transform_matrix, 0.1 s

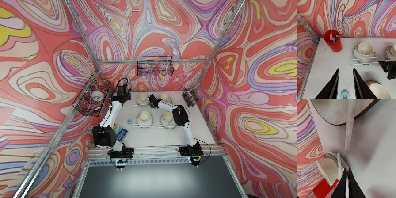R 502 22 48, 61 13 -78, -78 -8 -62, 3. L 447 271 264, 77 0 -64, 1 -100 1, 30. Camera -125 76 882, 64 -2 -76, -3 -100 0
right matrix: 0.142 -0.780 0.609 0.502 -0.988 -0.076 0.133 0.022 -0.058 -0.621 -0.782 0.048; gripper: 0.003
left matrix: 0.639 0.010 0.769 0.447 0.010 -1.000 0.005 0.271 0.769 0.005 -0.640 0.264; gripper: 0.030

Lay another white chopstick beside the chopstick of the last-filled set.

right matrix: 0.151 -0.764 0.628 0.513 -0.987 -0.081 0.139 0.025 -0.055 -0.641 -0.766 0.049; gripper: 0.000
left matrix: 0.638 0.010 0.770 0.447 0.010 -1.000 0.004 0.271 0.770 0.005 -0.638 0.264
